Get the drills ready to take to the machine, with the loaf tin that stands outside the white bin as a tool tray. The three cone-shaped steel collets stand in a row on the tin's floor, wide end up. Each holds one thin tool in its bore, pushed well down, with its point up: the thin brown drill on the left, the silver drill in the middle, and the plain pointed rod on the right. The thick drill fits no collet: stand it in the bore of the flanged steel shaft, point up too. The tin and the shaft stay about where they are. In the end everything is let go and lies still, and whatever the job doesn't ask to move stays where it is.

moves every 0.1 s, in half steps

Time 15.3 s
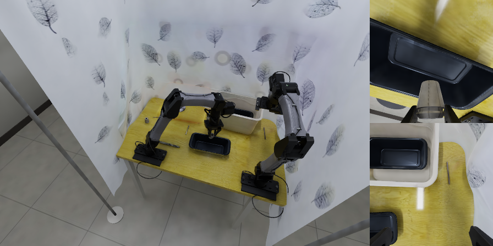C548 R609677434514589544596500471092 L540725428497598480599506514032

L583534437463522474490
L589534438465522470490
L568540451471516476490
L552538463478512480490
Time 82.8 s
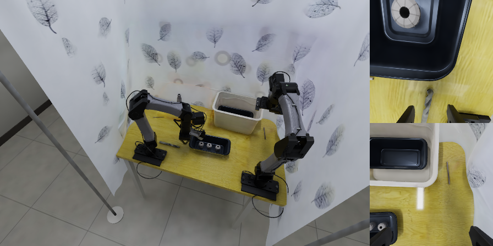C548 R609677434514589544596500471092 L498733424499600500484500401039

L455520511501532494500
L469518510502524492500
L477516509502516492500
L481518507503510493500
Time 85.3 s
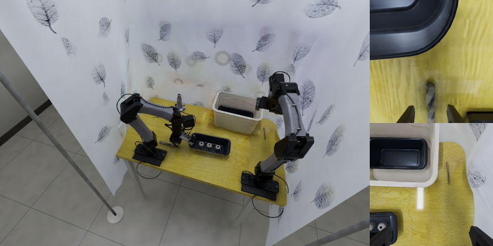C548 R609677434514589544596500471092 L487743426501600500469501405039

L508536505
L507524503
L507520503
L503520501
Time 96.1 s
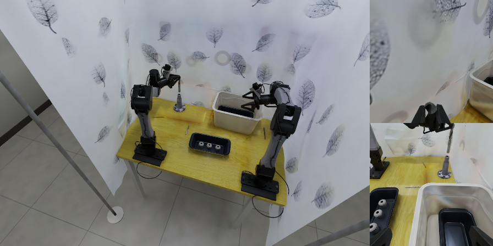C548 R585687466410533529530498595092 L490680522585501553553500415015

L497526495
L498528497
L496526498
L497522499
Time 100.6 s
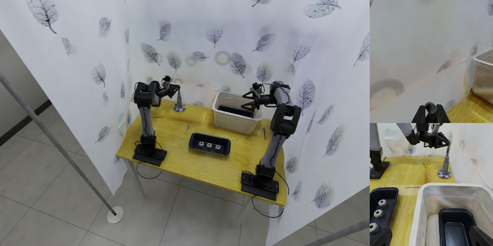C548 R585687466410533529530498595092 L489701522585499553553500415015

L500534500507500500490
L501532502507500500490
L500522500507498500490
L500518500504498500490
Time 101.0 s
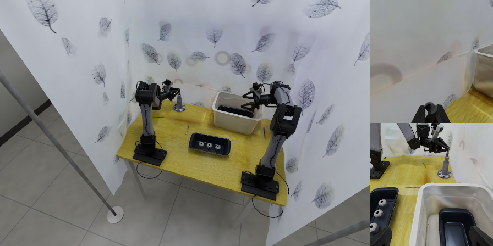C548 R585687466410533529530498595092 L489707522585499552552500415015

L500512500
L501514502
L501518502500500500490
L501518502
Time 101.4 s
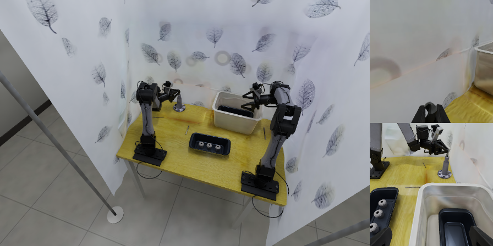C548 R585687466410533529530498595092 L489710522585499552552501415015

L501514502
L501512502498498501490
L501514502
L501510502
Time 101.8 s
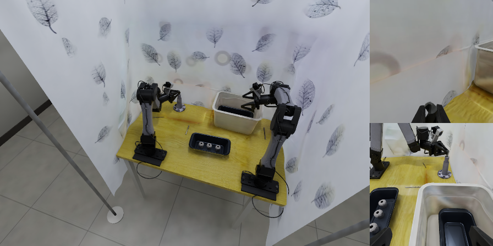C548 R585687466410533529530498595092 L489712522585499552552500415015

L501508502
L501506502
L501504502
L501504502
L499504503
hold
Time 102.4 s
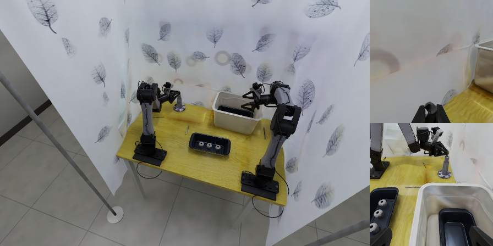C548 R585687466410533529530498595092 L489713522585499552552500415015

hold
hold
hold
hold
L498500501500500500521
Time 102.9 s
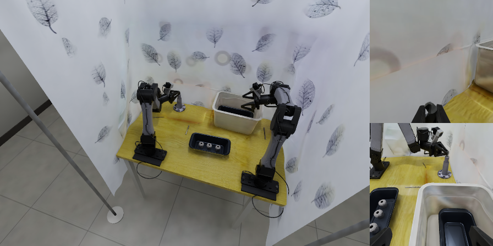C548 R585687466410533529530498595092 L489713522585499553553500415016

L498500501500500500521
L500500500500500500517
hold
L500504500
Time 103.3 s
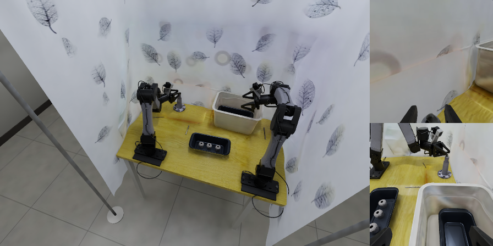C548 R585687466410533529530498595092 L489712522585498553553501415034

L500504500
L500506500
L500506500
L500506500
L500504500
L500504500
L500504500
L500504500
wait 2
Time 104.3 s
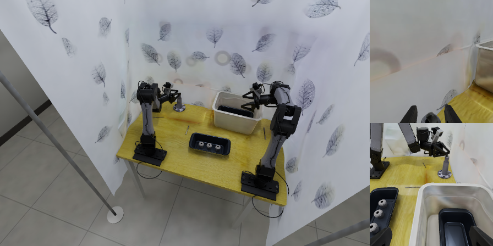C548 R585687466410533529530498595092 L489713522585499553553500415034

hold
hold
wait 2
L495496496
L490496492498500501500
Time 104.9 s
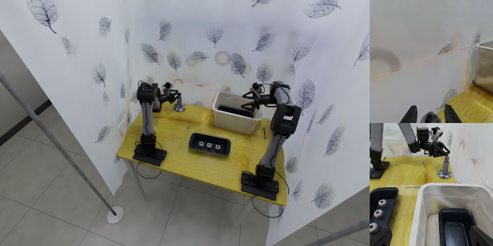C548 R585687466410533529530498595092 L489713522585500553553500415034

L488498488493500504500
L486496485493498507500
L488488484494498509500
L490486483494498509500
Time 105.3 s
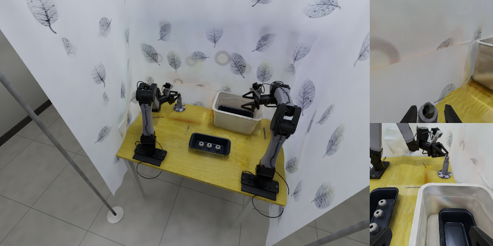C548 R585687466410533529530498595092 L488714520584505553554496416034

L492492484491498508500
L494500483491496508500
L494500483491496508500
L496498482491496508500
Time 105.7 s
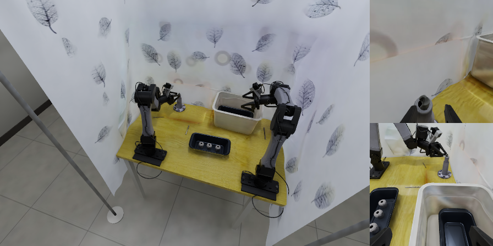C548 R585687466410533529530498595092 L487715518583512554555493417034

L498494482492496510500
L500494481492496510500
L499496479492496510500
L501500478489496509500
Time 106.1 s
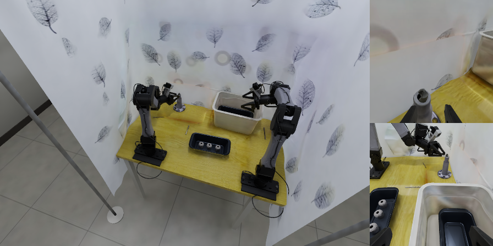C548 R585687466410533529530498595092 L486716516581518556558492419034

L504504476489496509500
L507504477487496510500
L508508474486496511500
L507510472484494512500
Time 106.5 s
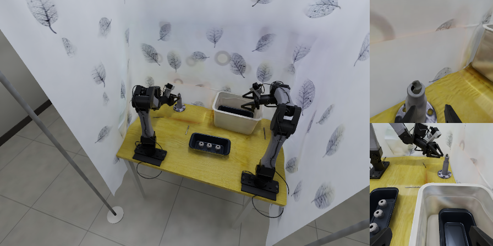C548 R585687466410533529530498595092 L486718513578527557561489422034

L506518468479492515500
L506526464472490520500
L509530457468488524500
L510532452463484528500
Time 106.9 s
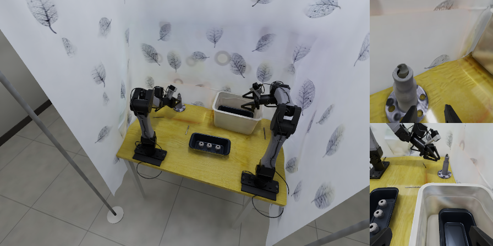C548 R585687466410533529530498595092 L488722508571543555566484427034

L512528448461484529500
L513522449461482531500
L514514454461480531500
L516506457461478529500
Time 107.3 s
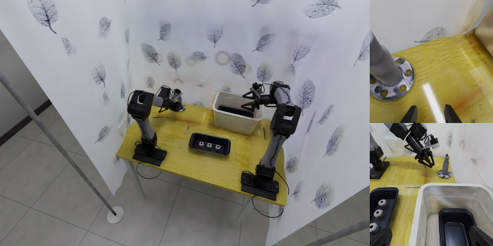C548 R585687466410533529530498595092 L492729498559565547572482433034

L515506456461478529495
L514508454460476527495
L513508452460476527500
L515512451460476527500
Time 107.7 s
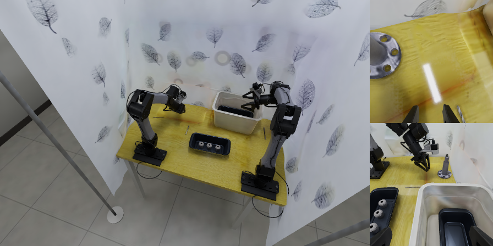C548 R585687466410533529530498595092 L496731490546581537579482442030

L515520451457474529500
L515526448453474531500
L514526447453474531500
L515522444455476530500
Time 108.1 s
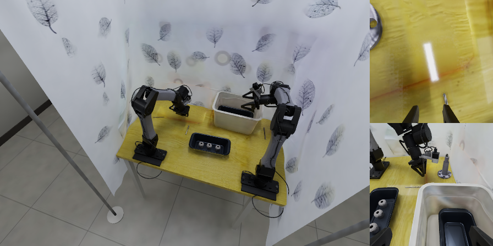C548 R585687466410533529530498595092 L501736482530593521586484451030

L514522442456476532500
L512520443458478531500
L505512455466480525500
L497508457465482526500
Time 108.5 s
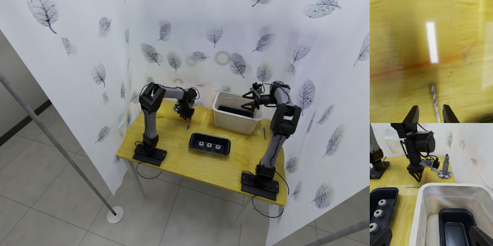C548 R585687466410533529530498595092 L504739475516599505591488459030

L494504459465484526500
L496500467470488523500
L493496469465486526500
L488490472460482530500
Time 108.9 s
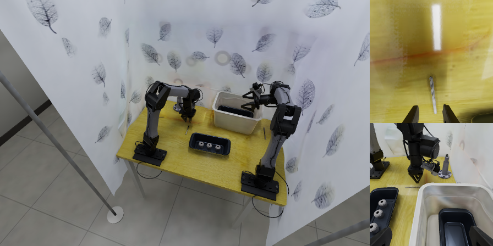C548 R585687466410533529530498595092 L505740473504600493593493465030

L495490484464484525500
L492492484470486521500
L493492481474488516500
L496492486477488512500
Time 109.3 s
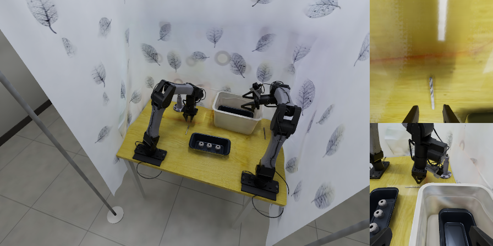C548 R585687466410533529530498595092 L506740474496599485595499468030

L501494490479488511500
L498494489479488508500
L494494487481490507500
L491492485484490505500
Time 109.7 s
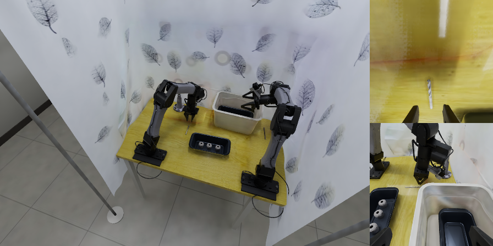C548 R585687466410533529530498595092 L507740475494598481595500469030

L492492484486492504500
L494492483486492504500
L495494484488492503500
L495494484488492503500
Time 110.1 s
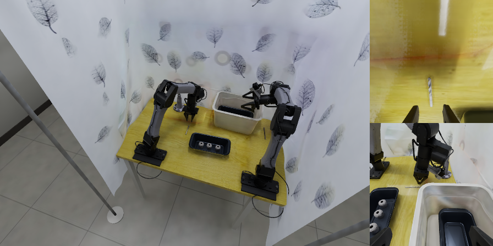C548 R585687466410533529530498595092 L507740474494598479596500470030

L494496487490492504500
L495496491492494502500
L496498493495496503500
hold
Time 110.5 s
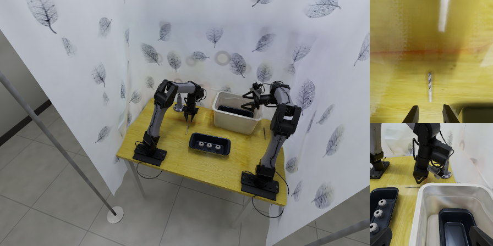C548 R585687466410533529530498595092 L506740473493597475596500473030

hold
hold
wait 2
L502516503502502499500
L505532504503502498500
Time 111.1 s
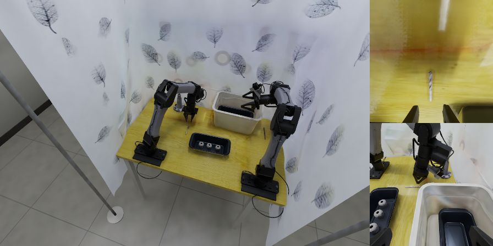C548 R585687466410533529530498595092 L506740473493596474597500474030

L505544504
L502550503
L501550502
L504540502
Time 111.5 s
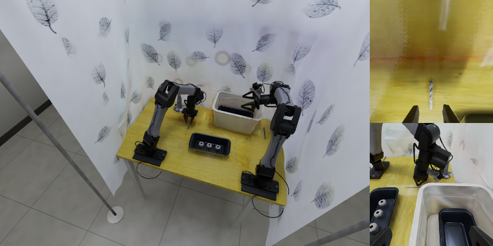C548 R585687466410533529530498595092 L505745472492596474597501474030

L505534504
L504532502
L502534499
L499536498502500499500
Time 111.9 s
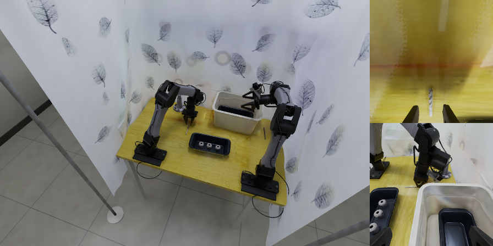C548 R585687466410533529530498595092 L506747473493596474597500474030

L501536497
L501532497
L501524497
L502520499
